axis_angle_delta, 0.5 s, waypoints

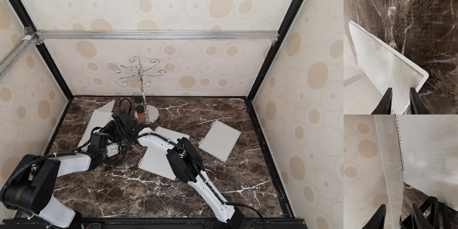R 398 251 113, 27 82 -50, -18 -47 -86, 39. L 365 258 31, 66 11 -74, -73 -11 -67, 28. Camera -124 -57 886, 64 -2 -77, -1 -100 1

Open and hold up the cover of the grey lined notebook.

right position: 0.0 0.0 0.0; gripper: 4.0
left position: 0.2 0.1 -0.1; rotation: -0.04 1.00 -0.02 0.5; gripper: 1.5
